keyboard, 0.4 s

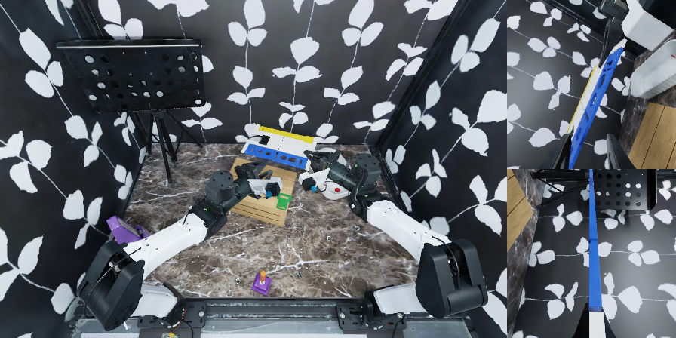R 180 571 526, -71 2 70, 0 -100 3, 4. L 45 567 466, 70 1 71, 33 88 -34, 33. Camera 871, 1 78 63, 100 -1 0

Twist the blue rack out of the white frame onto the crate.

R> x4 L> d11 r1 w20 i14 j14 z9
